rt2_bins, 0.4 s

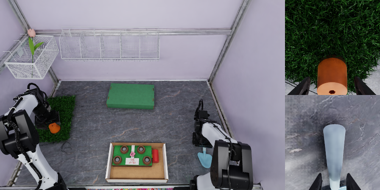R 232 -392 23, 6 -33 -94, -26 -92 31, 36. L 340 446 57, 1 1 -100, 39 -92 0, 67. Camera -128 -54 864, 65 -1 -76, -1 -100 0

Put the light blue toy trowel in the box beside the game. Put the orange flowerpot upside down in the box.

0 128 128 128 128 128 128 156 128 129 128 128 128 128 69
